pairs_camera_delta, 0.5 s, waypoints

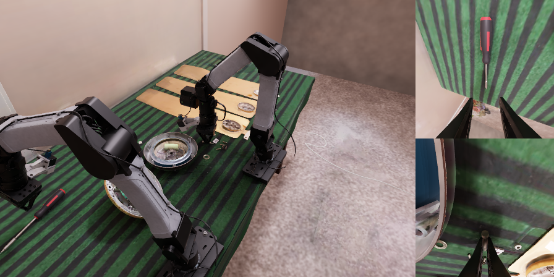R -2 8 1084, 1 78 63, 21 -61 76, 9. L -489 167 713, -28 70 65, 88 46 -12, 45. Camera 700, 0 -78 -63

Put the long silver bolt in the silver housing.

R: position x=+4 y=-35 z=-39 rotation rx=-1.3 ry=+2.3 rz=-1.1 grip=-9 | L: position x=+0 y=+0 z=+0
